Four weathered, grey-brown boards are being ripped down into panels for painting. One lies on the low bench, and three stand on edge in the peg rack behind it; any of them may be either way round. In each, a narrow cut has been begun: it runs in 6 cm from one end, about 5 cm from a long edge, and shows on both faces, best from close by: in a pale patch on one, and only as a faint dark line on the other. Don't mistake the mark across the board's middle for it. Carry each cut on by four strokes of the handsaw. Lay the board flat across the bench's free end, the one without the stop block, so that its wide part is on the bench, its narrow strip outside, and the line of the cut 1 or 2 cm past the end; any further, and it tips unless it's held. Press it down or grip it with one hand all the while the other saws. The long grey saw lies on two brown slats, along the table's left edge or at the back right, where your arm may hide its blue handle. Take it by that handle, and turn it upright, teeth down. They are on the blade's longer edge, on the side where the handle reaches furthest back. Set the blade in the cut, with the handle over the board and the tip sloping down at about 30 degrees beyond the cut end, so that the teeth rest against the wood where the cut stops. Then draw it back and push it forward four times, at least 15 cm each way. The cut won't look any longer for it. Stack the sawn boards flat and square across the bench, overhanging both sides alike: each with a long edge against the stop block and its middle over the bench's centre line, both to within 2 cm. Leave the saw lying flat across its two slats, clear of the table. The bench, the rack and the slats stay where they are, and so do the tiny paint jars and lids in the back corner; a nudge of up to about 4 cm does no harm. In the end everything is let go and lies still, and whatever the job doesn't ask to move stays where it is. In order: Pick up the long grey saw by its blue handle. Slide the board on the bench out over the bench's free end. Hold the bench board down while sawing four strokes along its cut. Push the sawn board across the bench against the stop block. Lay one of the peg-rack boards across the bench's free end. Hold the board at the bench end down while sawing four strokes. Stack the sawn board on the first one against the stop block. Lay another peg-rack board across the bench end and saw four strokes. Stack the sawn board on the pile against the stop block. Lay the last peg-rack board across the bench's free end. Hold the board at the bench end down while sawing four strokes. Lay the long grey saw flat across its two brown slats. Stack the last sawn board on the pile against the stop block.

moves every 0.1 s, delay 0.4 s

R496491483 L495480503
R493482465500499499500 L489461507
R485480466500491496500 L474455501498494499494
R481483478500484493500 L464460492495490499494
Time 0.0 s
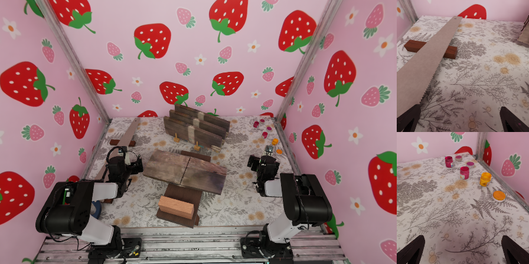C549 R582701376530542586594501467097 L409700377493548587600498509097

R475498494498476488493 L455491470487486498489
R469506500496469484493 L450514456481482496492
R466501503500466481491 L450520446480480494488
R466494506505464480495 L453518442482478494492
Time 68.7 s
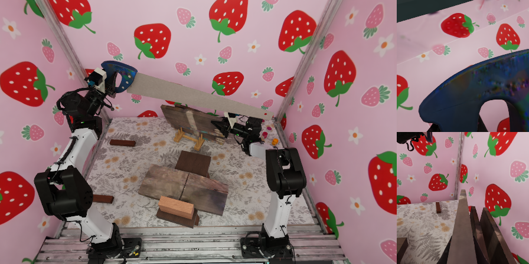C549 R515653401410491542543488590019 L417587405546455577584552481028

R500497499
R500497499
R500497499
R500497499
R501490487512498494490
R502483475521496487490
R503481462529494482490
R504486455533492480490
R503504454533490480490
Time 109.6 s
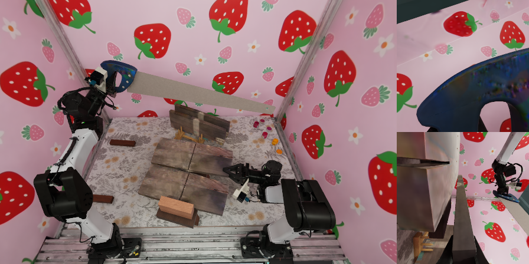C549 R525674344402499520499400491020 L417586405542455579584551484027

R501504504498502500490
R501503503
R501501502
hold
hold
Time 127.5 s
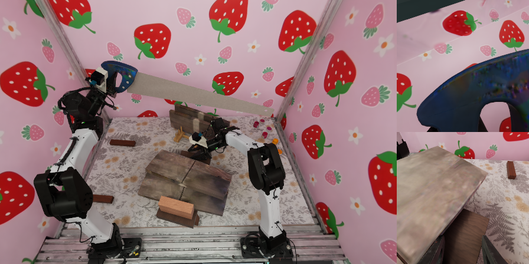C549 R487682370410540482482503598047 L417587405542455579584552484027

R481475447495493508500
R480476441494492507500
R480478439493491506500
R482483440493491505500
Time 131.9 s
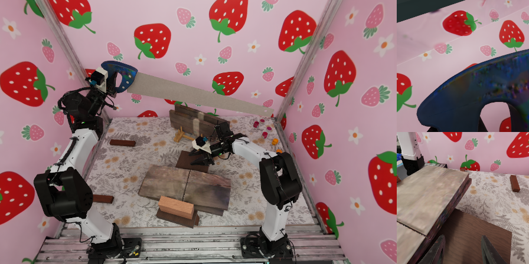C549 R490672358407532482481499598046 L417587405542455579584552484027

R505506471497499500500
R501506472497499500500
R498506473497500500500
R496509467493499500500
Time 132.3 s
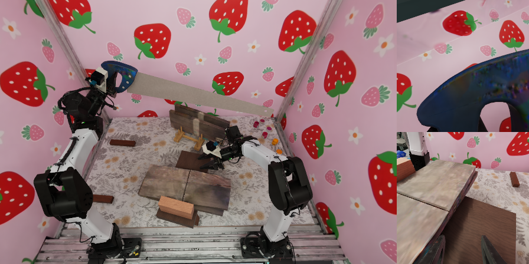C549 R499674352407533483482499598046 L417587405542455579584552484027

R494510460489498499500
R493512462486497499500
R492513465483495499500
R492514465480494500500
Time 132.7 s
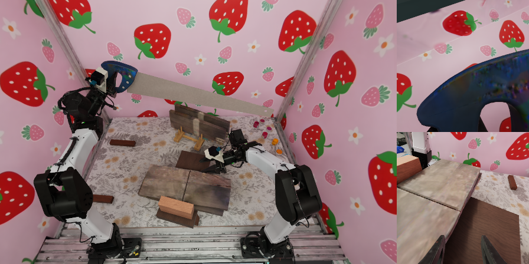C549 R501672348406533488484490598046 L417587405542455579584552484027

R492514465480493500500
R499509479480493500500
R506504493481492501500
R513501508481494501500
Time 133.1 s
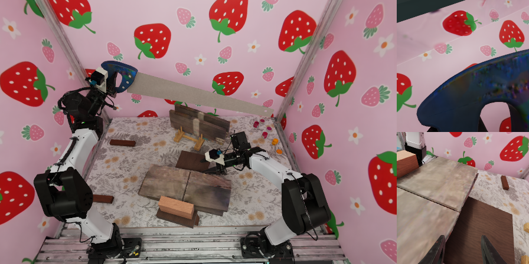C549 R501671347406534494488484598046 L417587405542455579584552484027

R521501528488499501500
R530506535491505503500
R532510535492508505500
R532516533493512508500
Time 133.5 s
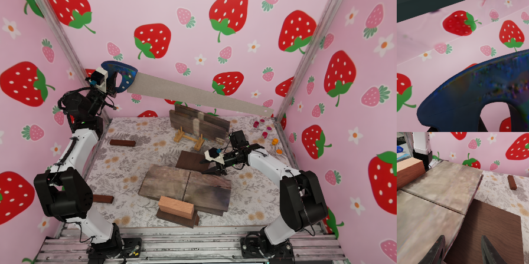C549 R501670347407533487483492598046 L417587405542455579584552484027

R531518534495515510500
R527519533496515510500
R524520532496515510500
R520515532498514509500
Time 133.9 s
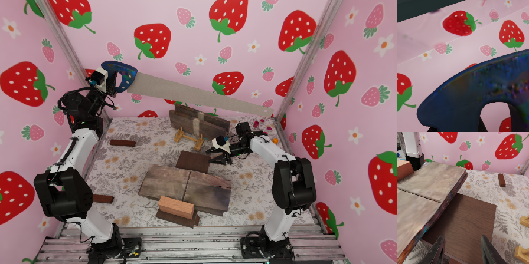C549 R509669359405530491489495599046 L417587405542455579584552484027

R520514531499513509500
R520511530500513509500
R520511529500513508500
R520513528499512508496
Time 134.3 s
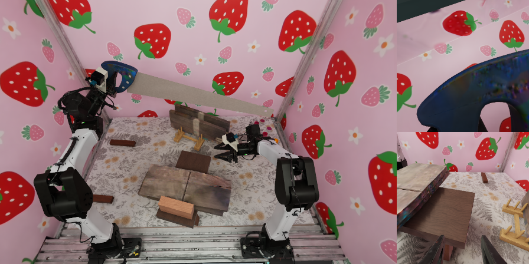C549 R518673368403522506505497600046 L417587405542455579584552484027

R520514529499512508500
R522517530498513508500
R523518530498515508500
R526518535499517508500
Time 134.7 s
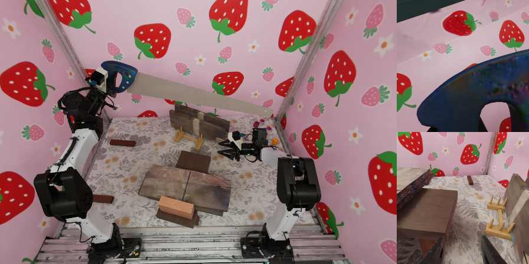C549 R523674376403515519519497598046 L417587405542455579584552484027

R529518540500519508500
R530521544500517507500
R530521545501514506500
R527520549502509504500
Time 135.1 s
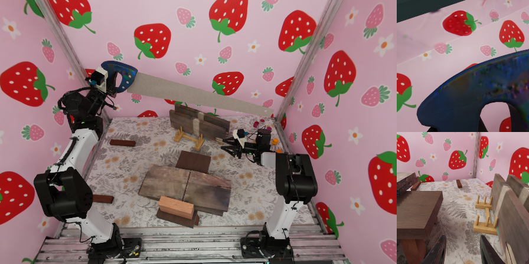C549 R528677383405507529529499596043 L417587405542455579584552484027

R525521549502506502500
R518519534500504501500
R512519516498503501500
R507517504496502501500
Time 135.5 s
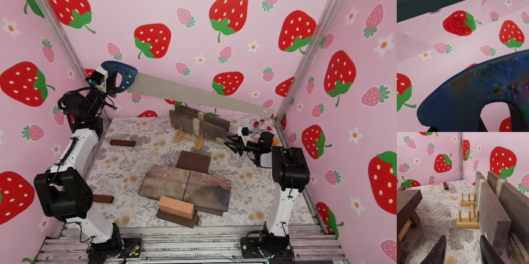C549 R535683395408501540540502592043 L417587405542455579584552484027

R506517503496503501500
R507517503496503501500
R507517504496503501500
R506516503497503501500
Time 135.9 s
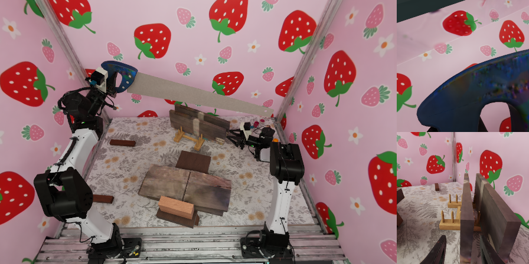C549 R539684405409499541541498591043 L417587405542455579584552484027

R505510503499503501500
R503503502
hold
hold
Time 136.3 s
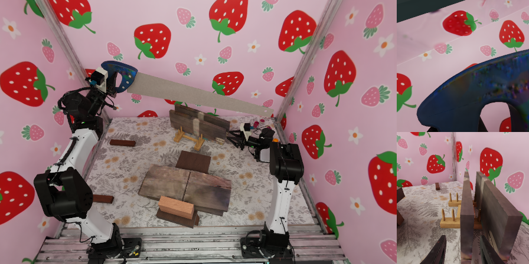C549 R539686405409500541541501591043 L417587405542455579584552484027

hold
R500502499
R500503499
R500503499
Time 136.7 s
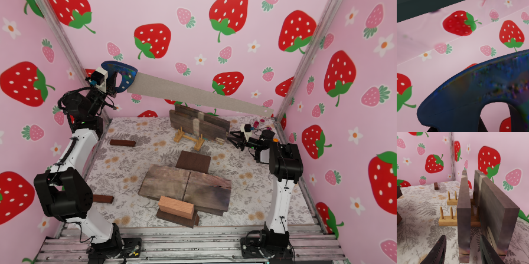C549 R540688405410499543543501590043 L417587405542455579584552484027

hold
hold
hold
R490499505
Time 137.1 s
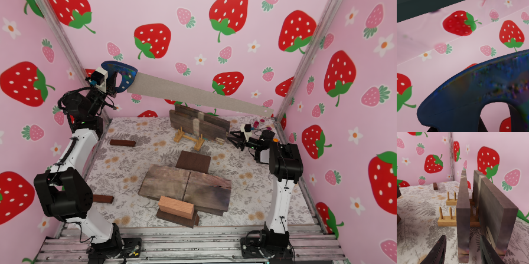C549 R540688405410499543543501590043 L417587405542455579584552484027

R480498510
R472497515
R465494518
R464494519
R467495519
R473497517
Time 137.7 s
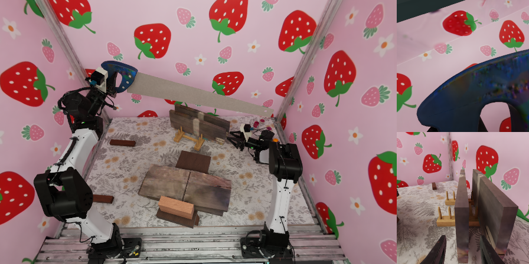C549 R539688406410499544544502590043 L417587405542455579584552484027

R477498515
R481497513
R483497512
R487496508
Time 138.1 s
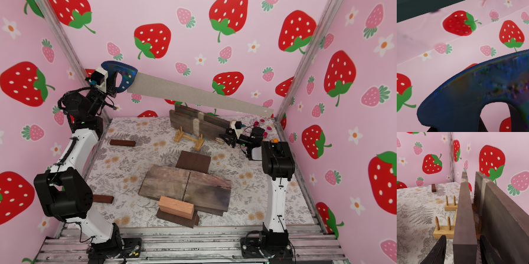C549 R528688411410499543543501590043 L417587405542455579584552484027

R490496505
R493496504
R494496503
R494495503500499500460
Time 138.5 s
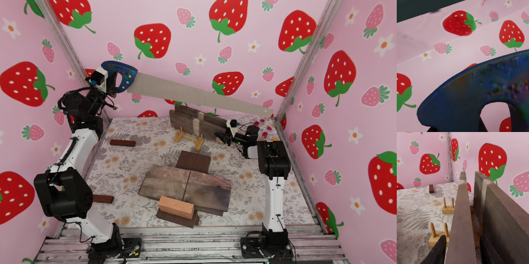C549 R524688414410499544544501590043 L417587405542455579584552484027

R494496502500499500460
R496498501500499500479
R497498500500499499482
R497498500501499499482
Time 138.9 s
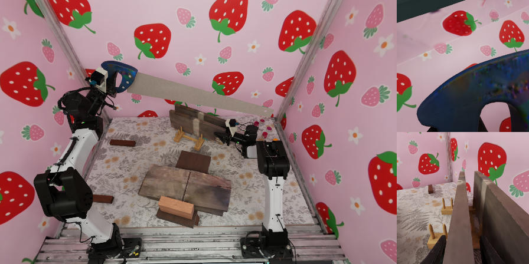C549 R523688415410499544544502590033 L417587405542455579584552484027

R497499500501499500482
R498461499511499500490
R498423498522499500490
R499408497522499500490
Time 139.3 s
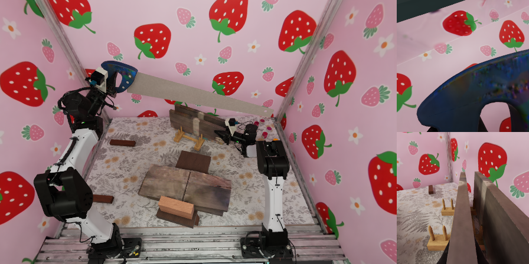C549 R522687415410500544544503590019 L417587405542455579584552484027

R501395496522500500490
R504388496521500500490
R506393495519500500490
R506419494515500500490
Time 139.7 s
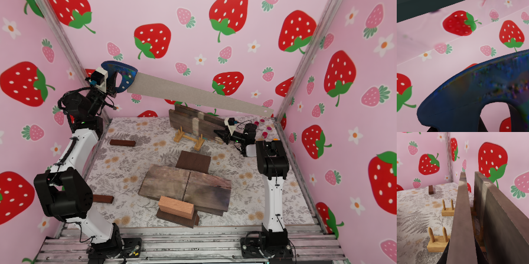C549 R521686415410500544544503590019 L417587405542455579584552484027

R505444493512500500490
R505461493511500500490
R505466494511500500490
R505463494512500500490
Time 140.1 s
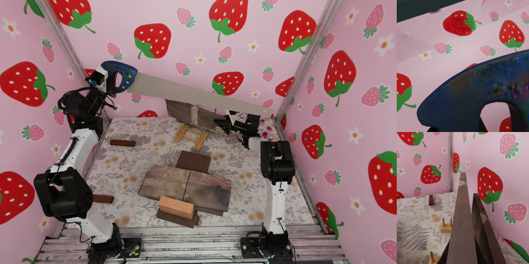C549 R521664416410496543543495590019 L417587405542455579584552484027

R505463494513500500490
R505463494513500500490
R505465494512500500490
R504473496510500500490
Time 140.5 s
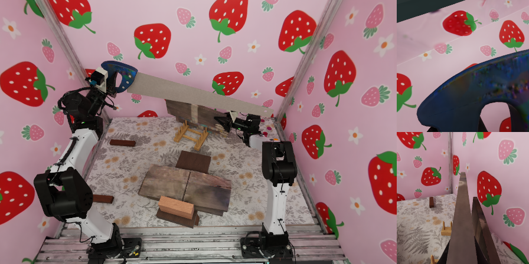C549 R521662416410497543543496590019 L417587405542455579584552484027

R502486499506500500490
R502498501
R503507503
R502509503497502501490
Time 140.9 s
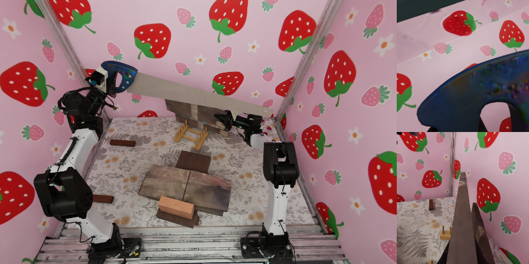C549 R521655414409493542542489590019 L417587405542455579584552484027

R502509503497501501490
R501509503
R501509503497501500490
R501510503497501500490
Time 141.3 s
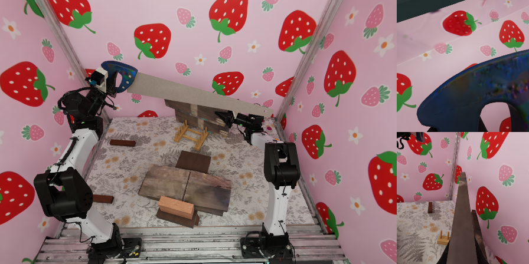C549 R521650414409491541542484589019 L417587405542455579584552484027

R500510503497501500490
R500510503497501500490
R500510502497501500490
R500509502497501500490
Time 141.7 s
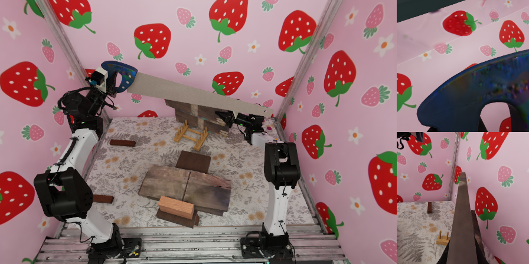C549 R521650414409490541542483589019 L417587405542455579584552484027

R500509502497500500490
R500507502
R499506501
R500503500
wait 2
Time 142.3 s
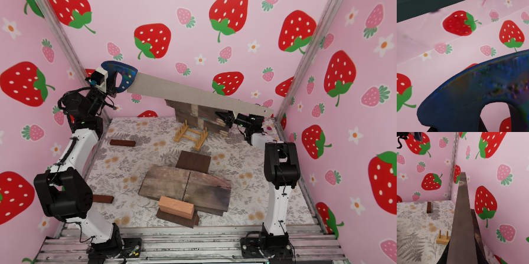C549 R521651414410491542543484589019 L417587405542455579584552484027

hold
R503497486509499495490
R507494472519499489490
R509491460528498484490
R509476451537496482490
R507467449543494481490
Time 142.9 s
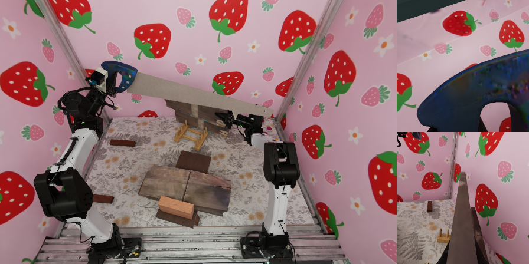C549 R521653414410492542543485589019 L417587405542455579584552484027

R505470448545493481490
R503482450544493481490
R502493452542493482490
R502499453541493482490
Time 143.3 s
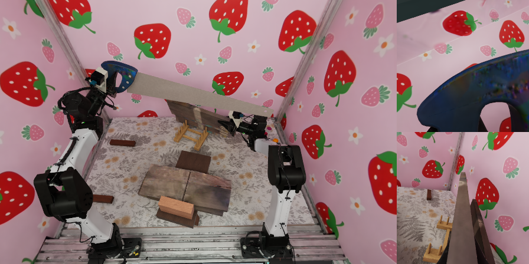C549 R525658406409497542541467585019 L417587405542455579584552484027

R502499453542493483490
R502500451543493483490
R501502449544492484490
R500507446543491485490
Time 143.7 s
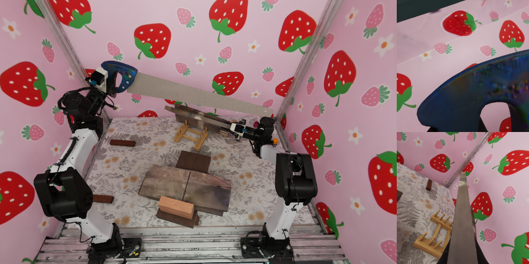C549 R527656393408499538529433568019 L417587405542455579584552484027

R500511445543490486490
R499512447539490488490
R499511450535490490490
R498511456528491493490
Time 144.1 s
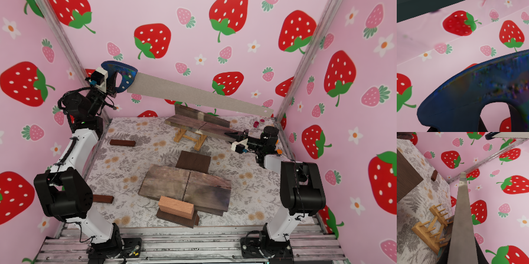C549 R529661380407502535515411543019 L417587405542455579584552484027

R498511459522491496490
R497512462516491498490
R497512463513491499490
R497505472511492499490
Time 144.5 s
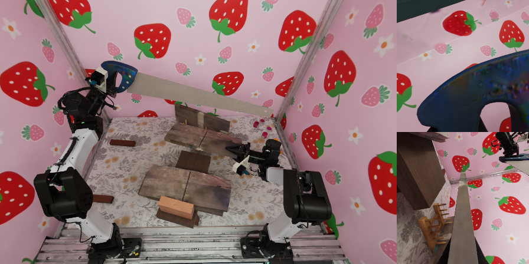C549 R529669366405503532503402519019 L417587405542455579584552484027

R497499481509493499490
R497496488508493499490
R498495490506494499490
R498495490505494500490
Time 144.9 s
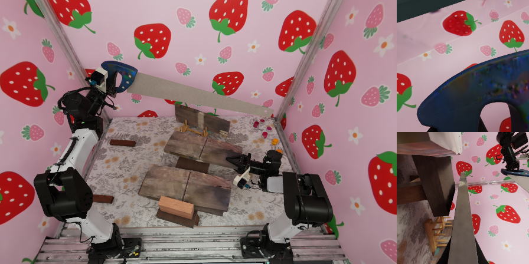C549 R530675357405502530500400509019 L417587405542455579584552484027

R498495491503494500490
R498495492503495500490
R498496494502496500490
R499497497
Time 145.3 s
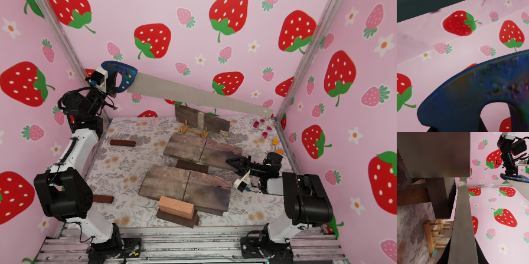C549 R529676355404502528499400505019 L417587405542455579584552484027

hold
hold
R500500502
R500499502
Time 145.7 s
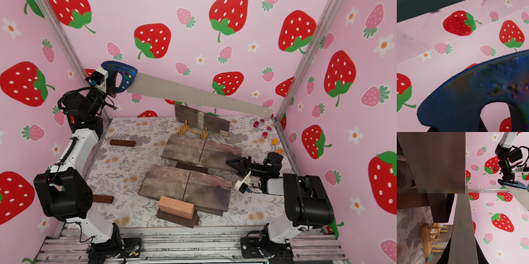C549 R529675353403501524499400501019 L417587405542455579584552484027

R500499502
R500499502
R500499502
hold
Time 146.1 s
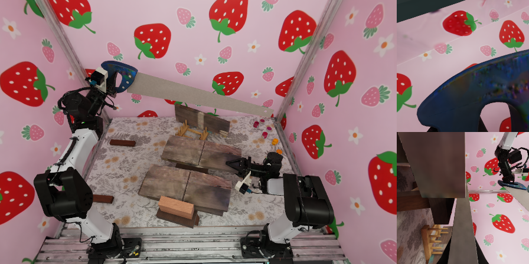C549 R529675352403501523499400502019 L417587405542455579584552484027

hold
hold
hold
R500505500 L504499501501501506490
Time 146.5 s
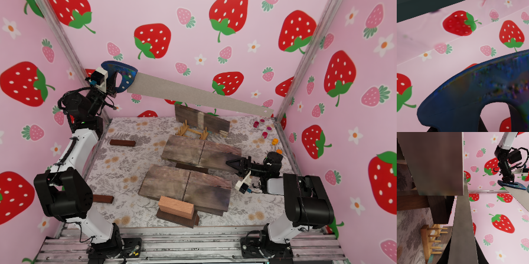C549 R529675353403501523499400502019 L417587405542455579584552484027

R500510499 L509498502502503511490
R500514498 L513496503503504516490
R500519497 L515499505502505519490
R500523495 L515508509500504519490
R500524494 L516515512498503518490
R500518495 L517518512497503516490
R500513495 L520516510497502515490
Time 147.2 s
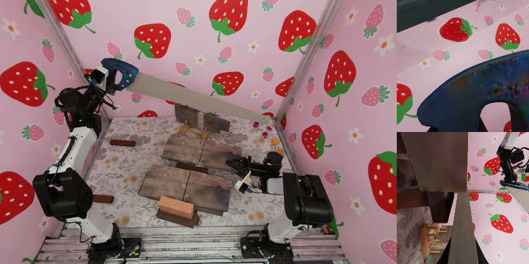C549 R529675353403501523499400500019 L420582403548455575579560485027

R500509496 L523513507498502513490
R500509495 L527510505498502512490
R500512495 L528508503499502511490
R500515495497501501490 L527505501499501511490
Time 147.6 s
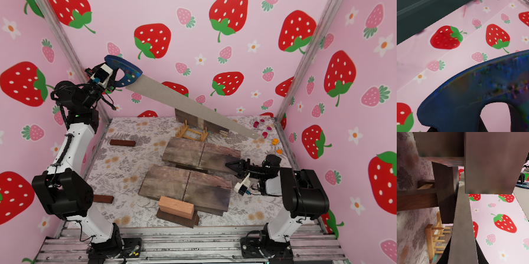C549 R529679353403501523499400501019 L424580402556460573568572487027

R500513496 L526503499500500511490
R501508498 L526501497501500511490
R501505498 L518501498501499508490
R501505498 L509500499501499505490
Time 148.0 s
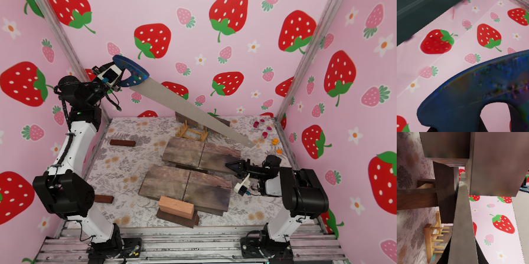C549 R529680352403501523499400500019 L431580402561466572560579486027

R501506498 L502499500500498503490
R501506498 L501498499
R500506498 L501497498
R500505499 L501497498
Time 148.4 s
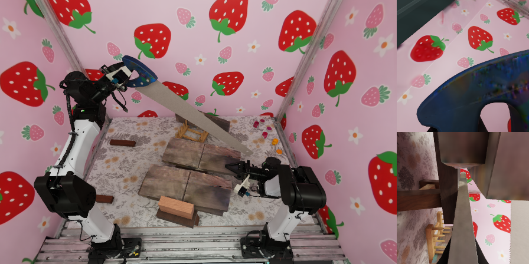C549 R529681352403501523499400499019 L438580402565471570553584486027

R500505499 L501496498
R500505499 L501495497
R500505499 L501496497
R500505499 L502498497
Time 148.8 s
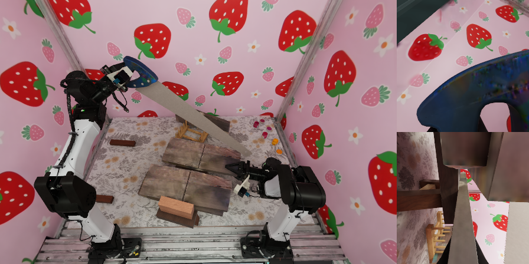C549 R529681352403500524499400499019 L438581402564472571552584486027

R500504499 L502499498
R500504499 L501499498
R500504499
R500504499
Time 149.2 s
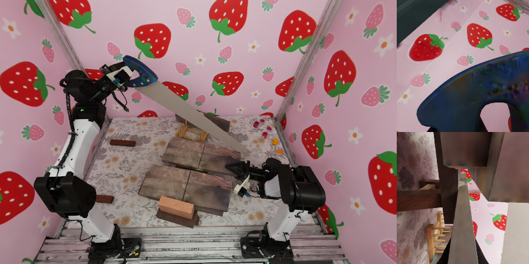C549 R529681352403500524500400499019 L438580402564472572552585487027

R500504499
R500504499
R500504499
R500504499
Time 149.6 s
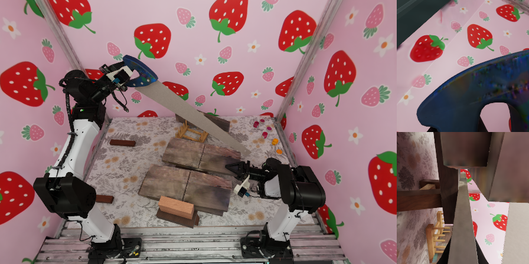C549 R529681352403500524500400499019 L438580401564472572551585487027

R500504499
R500489499507499499490
R500475500517498498490
R501478501510500498490
R502481503502501499490
R502482503
R501484504503501500490
R500484504506500500490
R500484505506500500490
R500484505507500500490
